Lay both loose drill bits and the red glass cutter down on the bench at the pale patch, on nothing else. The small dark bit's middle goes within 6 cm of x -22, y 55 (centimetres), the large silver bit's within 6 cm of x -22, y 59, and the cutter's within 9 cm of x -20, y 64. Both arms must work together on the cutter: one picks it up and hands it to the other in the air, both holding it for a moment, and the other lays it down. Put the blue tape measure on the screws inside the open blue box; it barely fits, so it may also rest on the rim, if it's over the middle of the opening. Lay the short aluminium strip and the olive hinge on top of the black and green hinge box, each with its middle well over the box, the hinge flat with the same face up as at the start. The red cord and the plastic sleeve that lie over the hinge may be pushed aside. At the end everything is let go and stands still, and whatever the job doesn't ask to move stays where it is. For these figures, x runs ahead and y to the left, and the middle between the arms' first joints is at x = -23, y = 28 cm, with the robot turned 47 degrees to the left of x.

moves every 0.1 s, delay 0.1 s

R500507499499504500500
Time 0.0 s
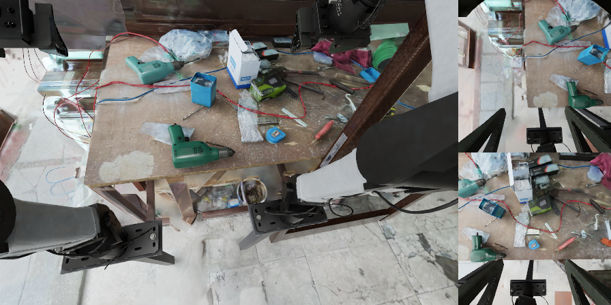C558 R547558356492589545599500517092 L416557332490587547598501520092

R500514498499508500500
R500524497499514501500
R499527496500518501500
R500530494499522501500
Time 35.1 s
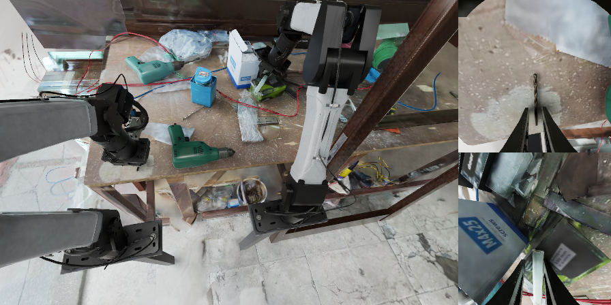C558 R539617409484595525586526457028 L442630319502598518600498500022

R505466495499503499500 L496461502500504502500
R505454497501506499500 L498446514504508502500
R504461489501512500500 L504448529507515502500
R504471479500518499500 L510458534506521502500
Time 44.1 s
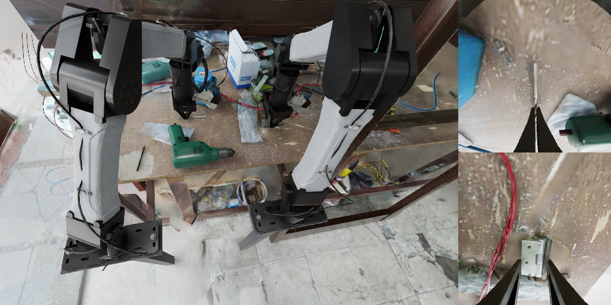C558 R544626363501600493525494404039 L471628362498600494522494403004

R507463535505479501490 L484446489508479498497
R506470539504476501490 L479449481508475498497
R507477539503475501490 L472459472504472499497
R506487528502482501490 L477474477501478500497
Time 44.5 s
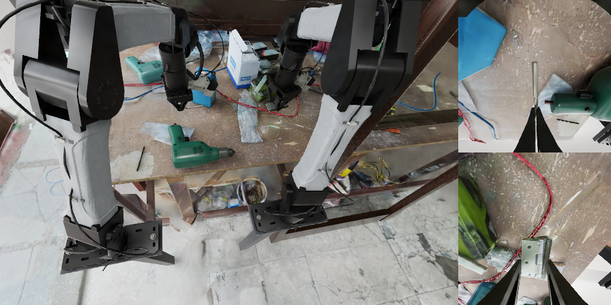C558 R546616371500600496541496409039 L469616360499600499534499406004

R507487529502481501490 L478479476500478500497
R507485532502480501490 L476479471500477500497
R506489529503484501490 L478480475501481500497
R506490530503483501490 L477477476503479500497
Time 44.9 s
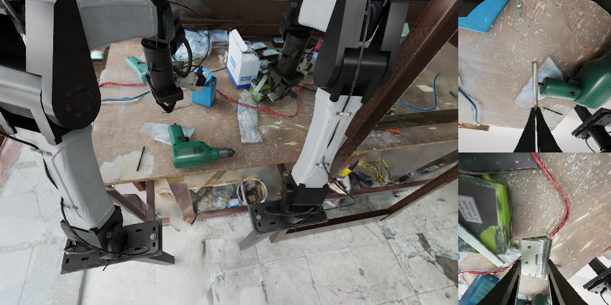C558 R547611381500600496561496420039 L461609351499600497554498416004

R506489532501480501490 L475479471502477500497
R506492530503484501490 L479484474501481500497
R507495532503483501490 L477484473501479500497
R508495533502481501490 L475486469501477500497
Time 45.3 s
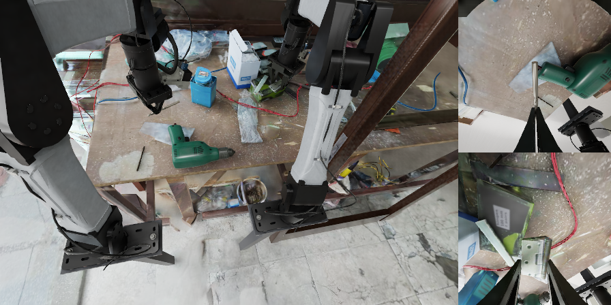C558 R548609389500600495573497432039 L455604345499600499568500427004

R507496530503485501490 L478488473501481500497
R507503529503483501490 L477489472502480500497
R507506529502481501490 L475492467501478500497
R506506525502485501490 L479495472500481500497
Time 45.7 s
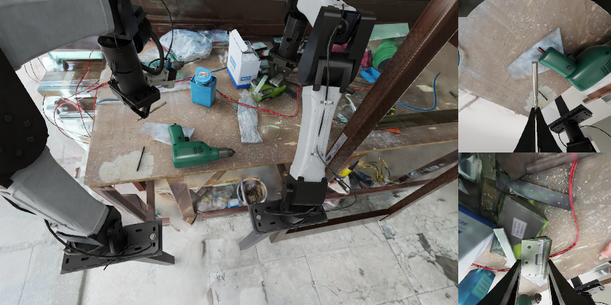C558 R549609396500600495582497443039 L450602339500600499579500438004

R505515519502490500490 L479498472501480500497
R505519513501495500490 L477504468501478500497
R504514511502497500490 L480504473500482500497
R504510507 L482509477502480500497
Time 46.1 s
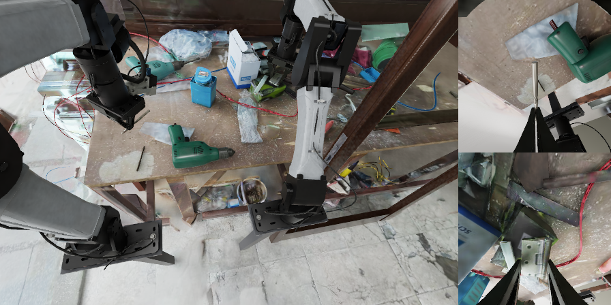C558 R550613402500600496589498454039 L442602329500600497589499454004

R504505505 L481517476502478500497
R504505502 L485514477500482500497
R504504503 L487518480501481500497
R504505502 L488526484502479500497
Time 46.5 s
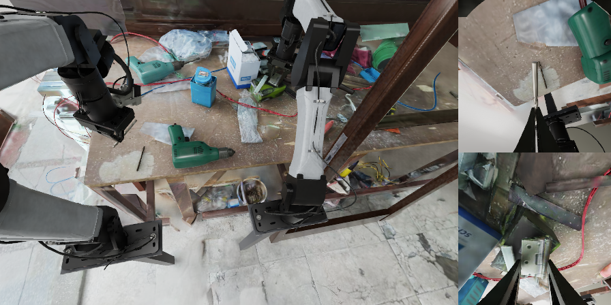C558 R550614404500600497590498456039 L436608322500600498596500473004

R504504502 L490522483500481500497
R504504502 L494521486500484500497
R504504502 L495520491502486500497
R504504502 L495522489501486500497
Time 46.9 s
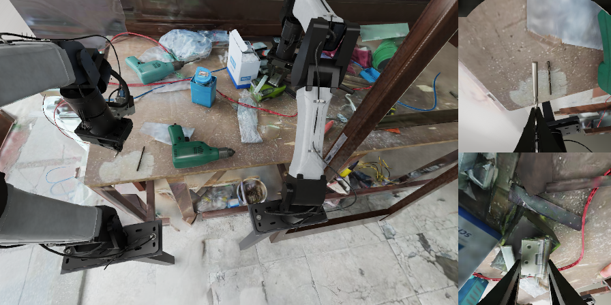C558 R550614404500600497590498456039 L434616320500600499599500487004

R504505502 L496518489500488500497
R504504502 L497515491500491500497
R504504502 L497513492500493500497
R504504502 L498513492499495499497
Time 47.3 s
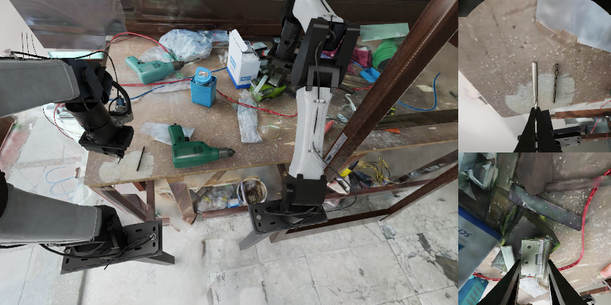C558 R550614404500600497590498456039 L433622318499600500600501495004

R504504502 L498512492499496499497
R504504502 L499512493499496499497
R504504502 L499512492499496500497
R504504502 L499512492498496500497
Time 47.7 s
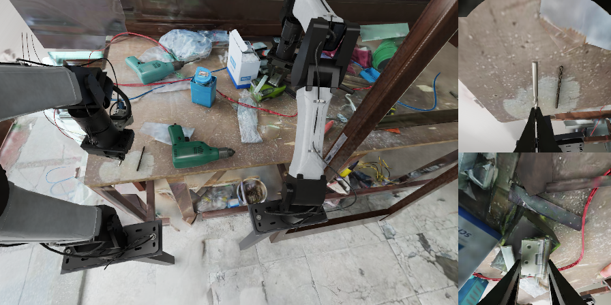C558 R550614404500600497590498456039 L433625318499600501600501496004

R504504502 L499509492498497499497
R504504502 L499506493498497499497
R504504502 L499504493499497499497
R504504502 L499503494499497500497
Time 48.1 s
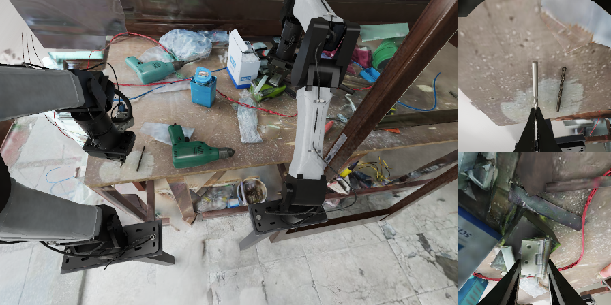C558 R550614404500600497590498456039 L433627318499600500600501497004

R503504502 L499503494
R503504502 L499503494
R503504501 L499503494
R502504501 L499503494499497499497
R502504501 L499502495
R502504501 L499502495
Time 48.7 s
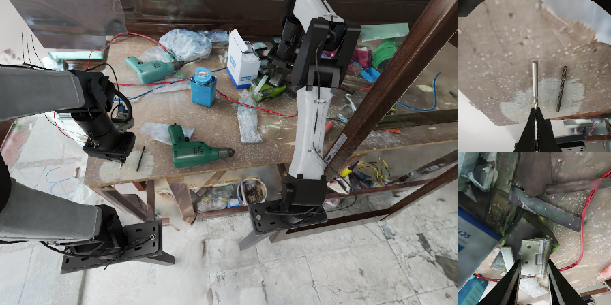C558 R550614404500600497590498456039 L433627318500600499600500497004

R502504501 L499502495
R502504501 L499502495
R502504501 L499502496
R502503501 L499502496
R502503501 L499501497
R502503501 L500501497
R502503501 L500501498
R502503501 L500500498
R502503501
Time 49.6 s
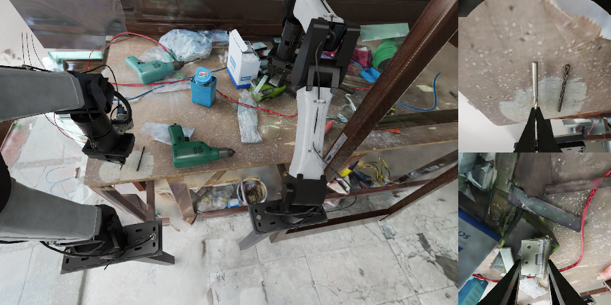C558 R550615404500600497590498456038 L432627317500600499600500498004

hold
hold
hold
hold
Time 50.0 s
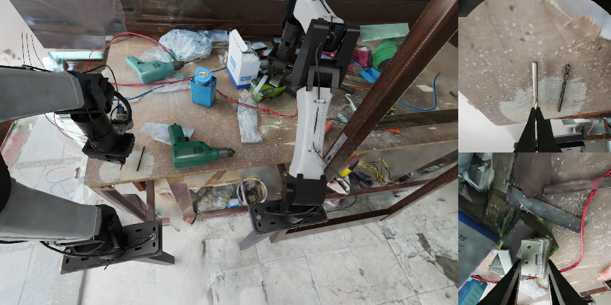C558 R551615404500600497590498456038 L432627317500600498600500499004

hold
hold
hold
hold
hold
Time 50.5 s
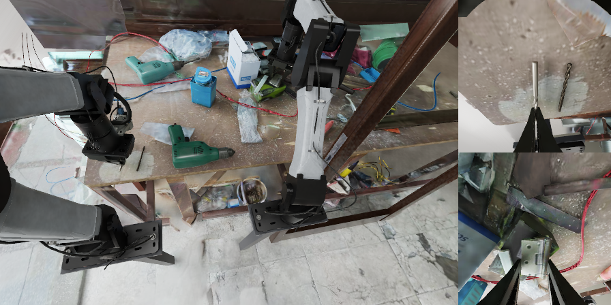C558 R551615404500600497590498456038 L432628316500600498600500499004

hold
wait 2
R500503500 L500503500
R500506499 L500506499
R500508497 L500508499
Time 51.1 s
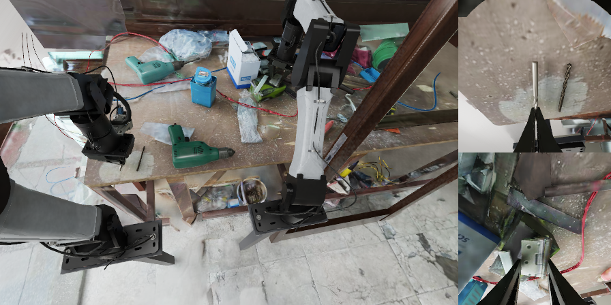C558 R551616405500600498590499456038 L432628316500600499600500500004

R499506496 L500508499
R500503496 L501507499
R500504496 L501507498
R500503496499500500514 L501506498498501500520
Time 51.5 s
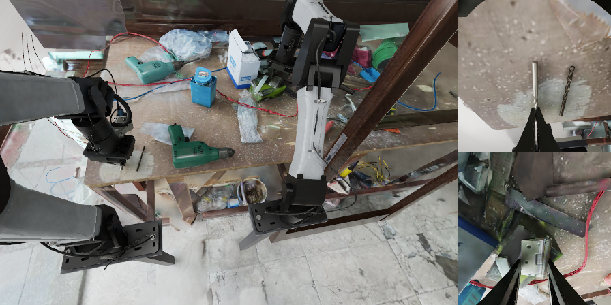C558 R551618405500600498590499456038 L432629317499600501600501500004

R500502496498500500514 L501505498498501500520
R500502496498500500512 L501504499498501500513
R497503498 L501504498
R497503498 L501504499
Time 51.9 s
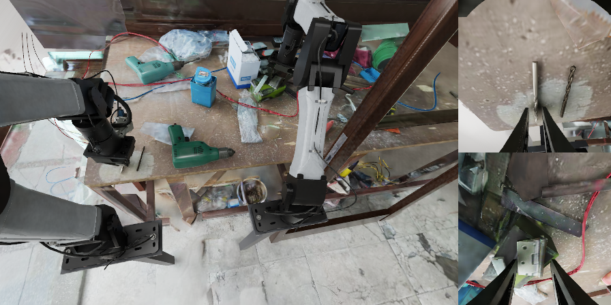C558 R552618404501600498589498455051 L432630316499600501600501500022

R497503498 L501504499
R497491498 L501496499
R497479498 L501488499
R502465494503503499500 L500473501
R507456491508506497500 L499457508
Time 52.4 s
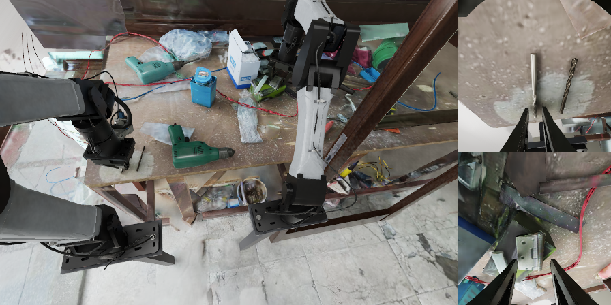C558 R552616403501600495589497455051 L433629314500600496600500500022

R514462477507510494500 L498453515506501501500
R522465470509513492500 L498458515506501501500
R527473464507515491500 L499464511504501501500
R529482461505516490500 L499470510503501501500
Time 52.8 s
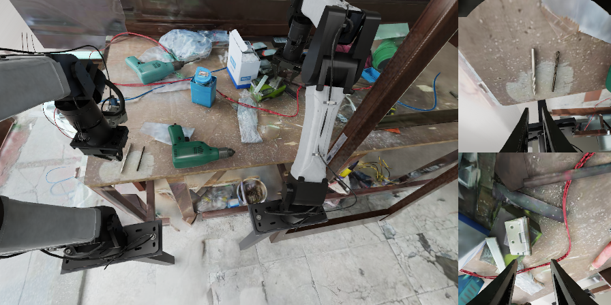C558 R556610396505600499586495449051 L433616314500600497600500500022

R529489462505516489500 L499473510503501501500
R528491462506516489500 L499476510
R528490462507516489495 L499482509503501501500
R528490462507517489495 L499487509503501501500
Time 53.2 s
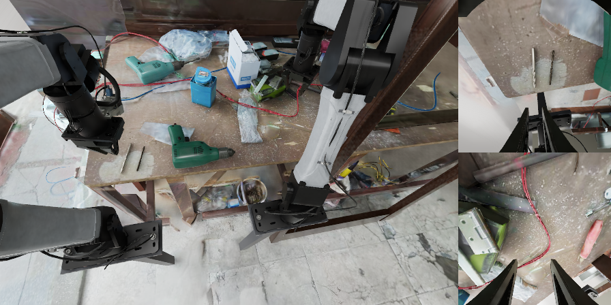C558 R563611386513599500578490439051 L433610315500600497600500500022

R528491463507516489500 L499491507
R528495463507516488500 L499491507
R528497463507516488500 L499492507
R528498462507516488500 L499492507
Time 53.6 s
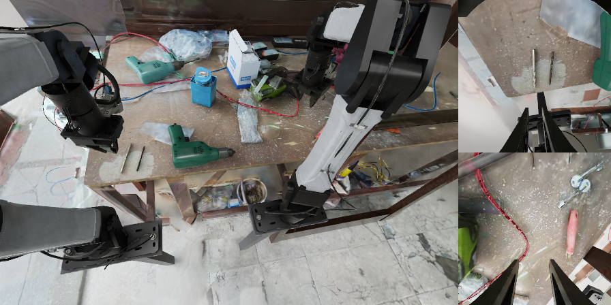C558 R573613373525597503566486426047 L432609315500600498600500500022

R527499465507516489500 L499492507
R524500469506514490500 L499492507
R520500474505512491500 L499492507
R516499478504510492500 L500494505
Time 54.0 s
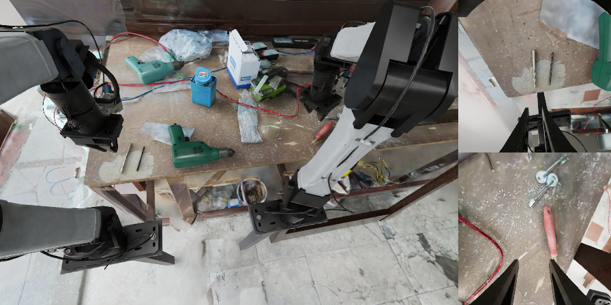C558 R580616363533594504554484418047 L432609315500600498600500500022

R513497483504509493500 L500497502
R510497487504507494500
R508498490504505495500
R507498491504504496500
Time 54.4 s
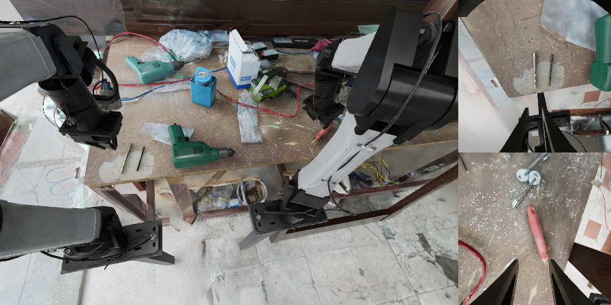C558 R584619357539592503547483413047 L432607316500600500600500500022

R506498492504504496500
R506497493503504496500
R505497494503503497500
R506497494503503497500
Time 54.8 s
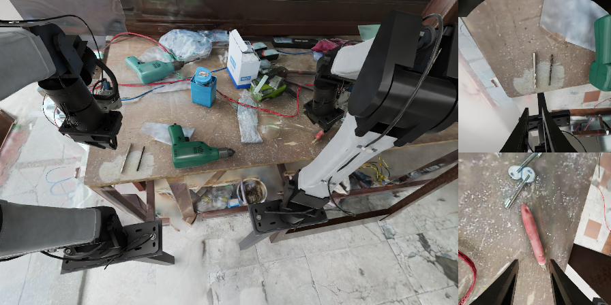C558 R585621356540592503545483412047 L432607317500600500600500500022

R505496495503503497500
R503493496503502497500
R502492498503502497500
R502491498503502497500
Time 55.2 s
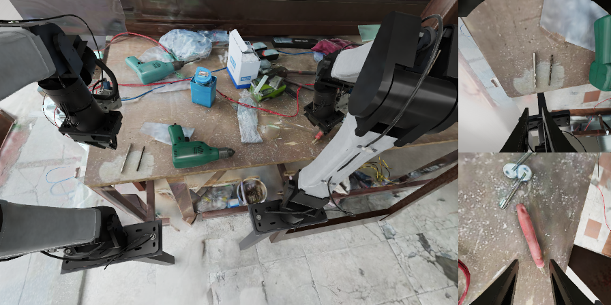C558 R586623355541591502544483412047 L432607317500600500600500500022

R502491498503502498500
R502491499503502498500
R502491499503502498500
R502491499503502498500
R502491499503502498500
R502491499503502498500
R502492498503502498500
R501496498
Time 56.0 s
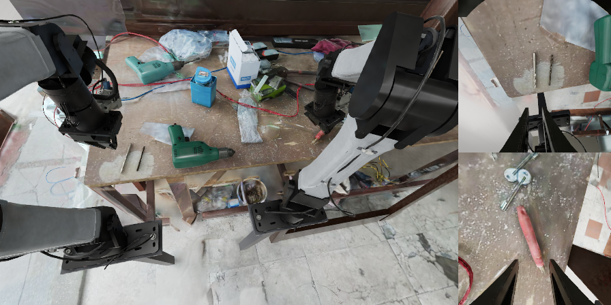C558 R586621355542591504543484411047 L432607317500600500600500500022

R501499497
R500501498
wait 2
R502507499
R503513499499499500500
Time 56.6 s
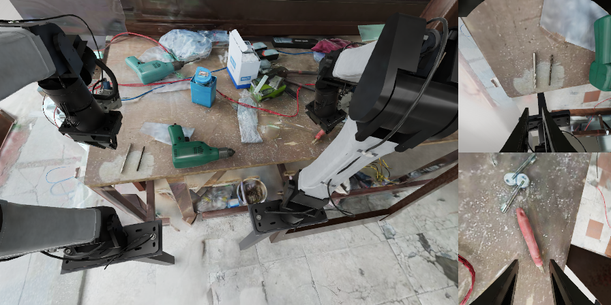C558 R587620355542590505542485410047 L432607317500600500600500500022

R504518498
R504521497497498500500
R503523496496497501500
R503522496496497501500
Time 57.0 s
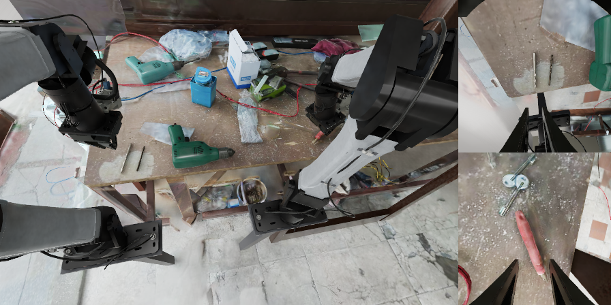C558 R588624355544590507541487410047 L432607317500600500600500500022

R502519497496497501500
R500518497496497501500
R499520497496498501484
R499522497496498502484
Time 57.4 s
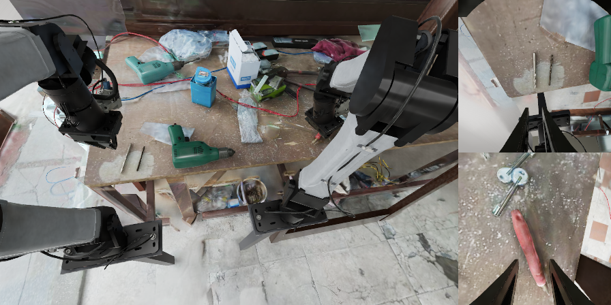C558 R589627355544590507542487410047 L432607317500600500600500500022

R499519496496498502486
R498516494495498502493
R496512492494498502500
R496509492494498503500
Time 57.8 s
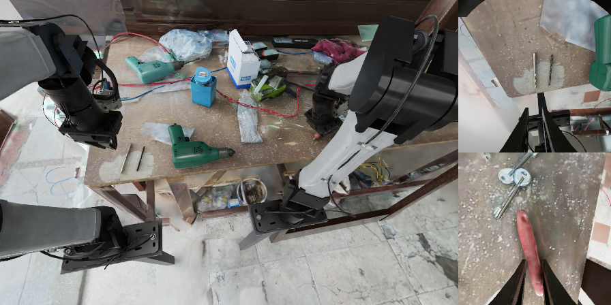C558 R590629356545589509542488410025 L432607317500600500600500500022

R496509492494498502475
R496509493494498502475
R497509494495498502483
R497509494495498502483
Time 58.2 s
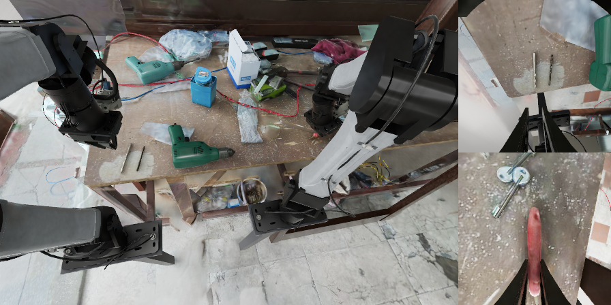C558 R590629356545589508542488410018 L432607317500600500600500500022

R497509494495498502483
R494496494495498502490
R491484493495498502490
R484472497499497504490
R480461507506495504490
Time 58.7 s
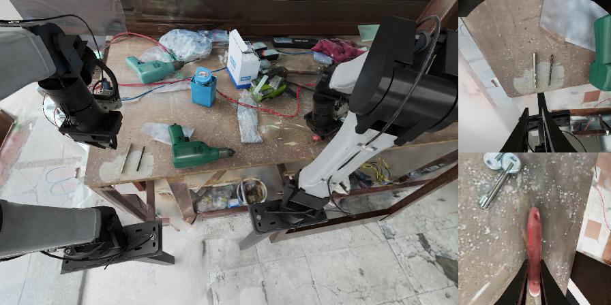C558 R588628350542591500542481412018 L432607317500600500600500500022

R477457516510494504490
R469463517512492506490
R461473514512491509490
R454479510512490511490
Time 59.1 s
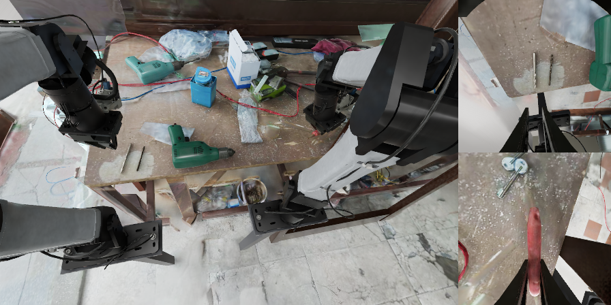C558 R581618350539592506549485414018 L432607317500600500600500500022

R464486507509493509490
R462491502507493510490
R458495498505492511490
R450493497506490512490
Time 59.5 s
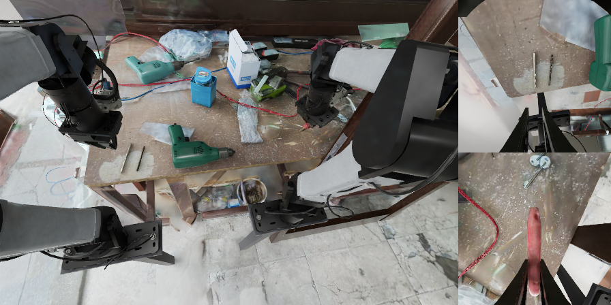C558 R571613351531594518557497418018 L432607317500600500600500500022

R462494499506493510490
R461494498506494510490
R458495496505493511490
R450494496506491513490
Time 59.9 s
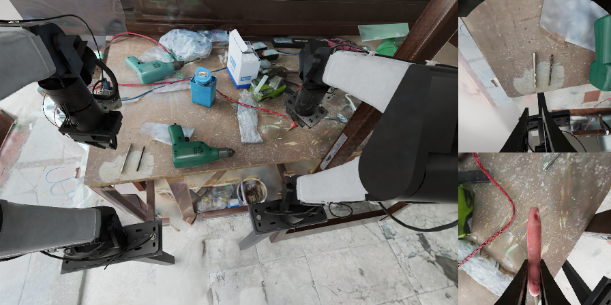C558 R559611350521594525564506423018 L432607317500600500600500500022

R462495497505493511490
R462496496505493511490 L503496504500500497500
R457496496505492511490 L505492508500500495500
R450494496506490512490 L507489511501500494500
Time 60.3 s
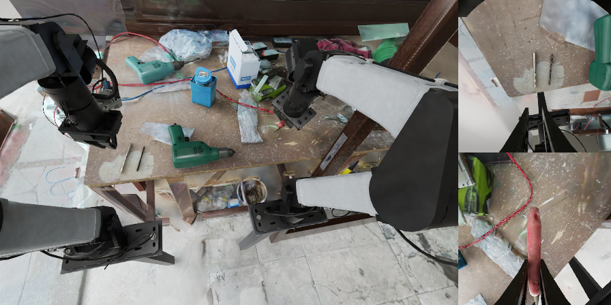C558 R547610349511594531569515430018 L432606317500600499600500500022

R462494498505494510490 L507492509501500494500
R462495497505494511490 L511492514500500492505
R458495497505493511490 L515491519500500489505
R450493495506490513490 L519489525500501486500
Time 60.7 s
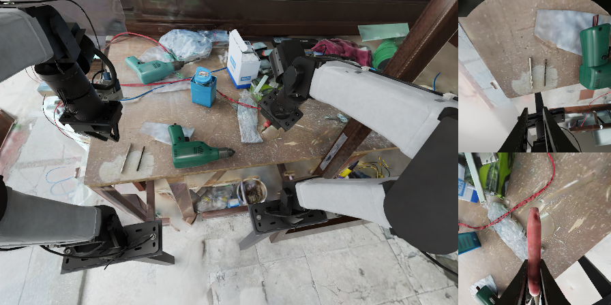C558 R537609348502593536573523436018 L434604320504600499600496499024

R462494496504493510490 L516491518501500489500
R462495495504494511490 L518491520501500488509
R458495495505493511490 L521490522500501486509
R451494493505490512490 L524489528500501484500
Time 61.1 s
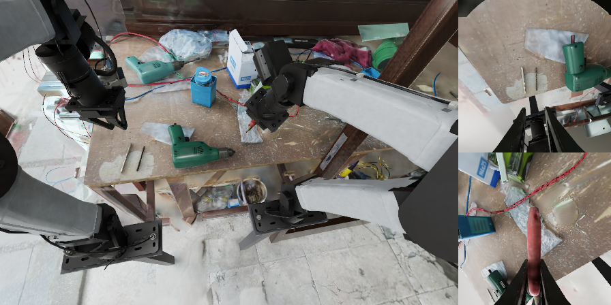C558 R526607347491591542576533444018 L437601327514599499599486499031

R464495494503493510490 L520493520500501487500
R464495494503493510490 L521492521501501487509
R459495493504492510490 L523490523500501486509
R451494492504490511490 L526489529501501484505
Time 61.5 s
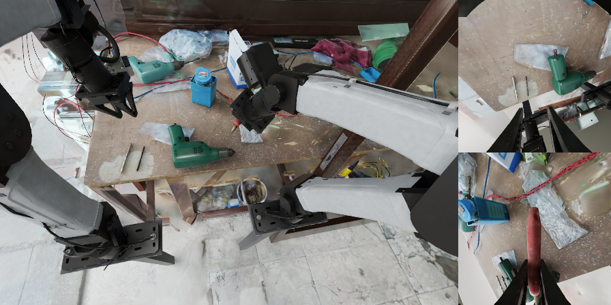C558 R514606346480587546577543452018 L441598335526597498597474499039

R465496492502493509490 L521492520500501486500
R466499492501493508490 L521492519500501486500
R460499492502491509490 L522491522500501486500
R452498491504489510490 L525490527501501484500
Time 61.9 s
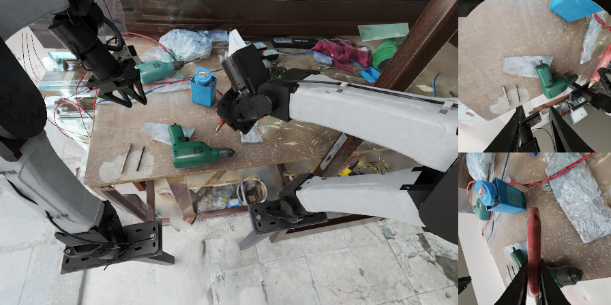C558 R500604345466580549576554463018 L447595344539592498592461499043

R465501491501492507490 L521493519500501487500
R466501490501492506490 L518494514500501490500
R461499491503491508490 L516493513500501492500
R453498490504489509490 L517493515500501493500
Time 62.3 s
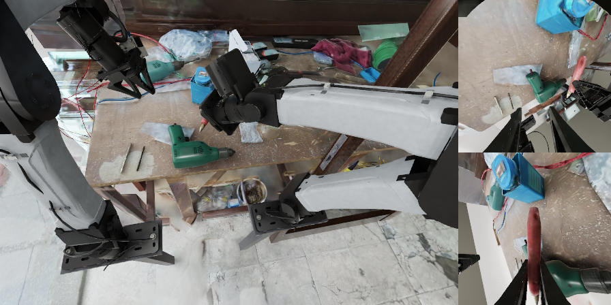C558 R488603344455574550573563473018 L451593350547588498588453498043

R467501490501492505490 L514496511500500494500
R469502490501492505490 L510499505499500495500
R466497492503492507490 L507499501499499496500
R463497491503491507490 L506499501499499497500
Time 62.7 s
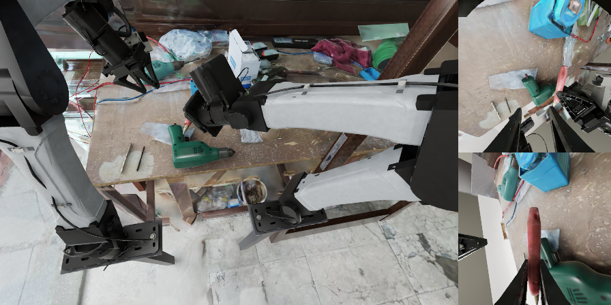C558 R477602342445568549570569482018 L454592353550587498587450496043

R469500491502492505490 L506500501499499497500
R475499492501493504490 L506500501499499497500
R477497493501494504490 L505500501499499497500
R478496493502494504490 L505500501499499497500
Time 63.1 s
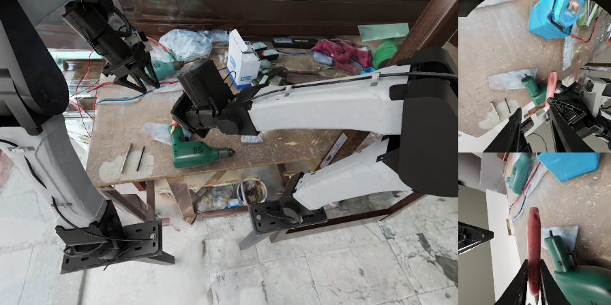C558 R469603341440564548568573488018 L454592354550586498586450497043

R478494494502494505490 L505500501499499497500
R480494494501494504490 L505500501499499497500
R482495494501494503490 L505500501499499497500
R481494494501494504490 L505500501
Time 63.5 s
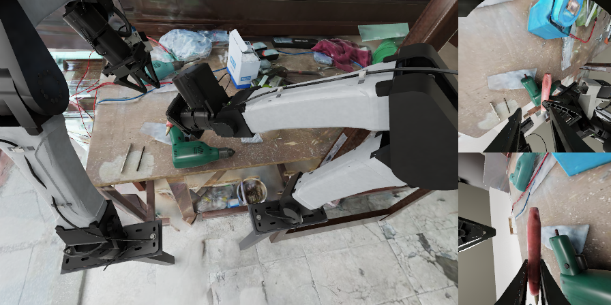C558 R466603341437562547566574490018 L454592354551586498586449497043

R479491494502493505490 L503500500
R481492494502494504490 L502500500
R484493493501494503490
R486492494501495502490
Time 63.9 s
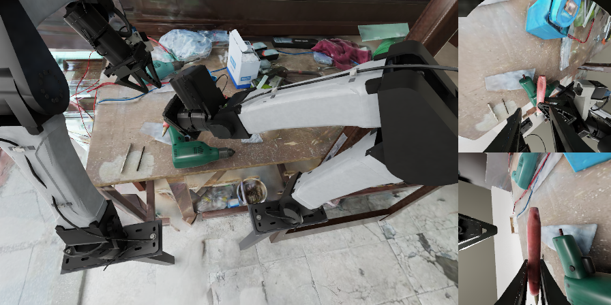C558 R464603340436560547565576492018 L455591354552585498585448497043

R487491495501495503490
R487491495501495503490
R487491496501495503490
R487491496501495503490
